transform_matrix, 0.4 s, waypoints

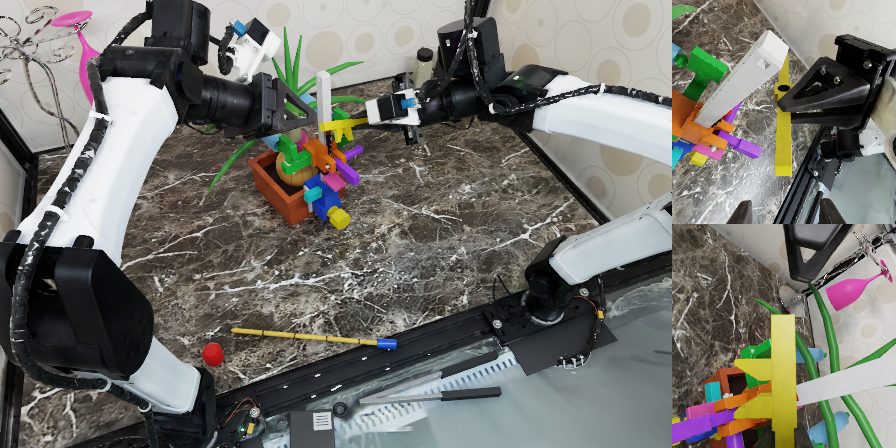R 280 -59 281, 42 83 -36, 70 -5 71, 12. L 263 42 325, 9 -85 -52, -65 -44 62, 38. Camera -237 166 730, 59 -21 -78, -34 -94 0
right matrix: -0.574 0.705 0.417 0.280 0.549 -0.047 0.835 -0.059 0.608 0.708 -0.360 0.281; gripper: 0.012
left matrix: 0.755 -0.650 0.086 0.263 -0.283 -0.442 -0.851 0.042 0.591 0.619 -0.518 0.325; gripper: 0.038

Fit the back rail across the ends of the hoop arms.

right matrix: -0.571 0.708 0.415 0.279 0.550 -0.045 0.834 -0.060 0.609 0.705 -0.364 0.280; gripper: 0.000
left matrix: 0.756 -0.650 0.085 0.264 -0.289 -0.447 -0.847 0.023 0.588 0.615 -0.526 0.310; gripper: 0.030
